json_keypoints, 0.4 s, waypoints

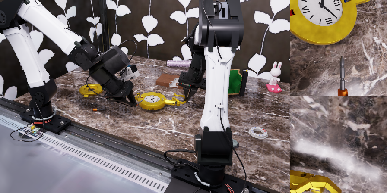R 321 -114 51, 0 24 -97, 24 -94 -23, 5. L 163 31 68, 46 -40 -79, -19 -92 35, 9. Camera -500 -400 527, 76 44 -48, 49 -87 -1
{"right": {"points": [320.9, -142.4, 167.4, 318.1, -102.2, 53.7, 324.1, -125.8, 48.0]}, "left": {"points": [107.2, 78.7, 163.3, 160.0, 17.5, 73.4, 165.6, 44.5, 63.1]}}

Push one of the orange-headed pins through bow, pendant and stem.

{"right": {"points": [320.8, -142.4, 167.3, 318.5, -104.3, 53.0, 323.3, -123.2, 48.4]}, "left": {"points": [143.2, -8.0, 152.6, 216.0, -65.5, 75.8, 213.1, -49.8, 63.9]}}
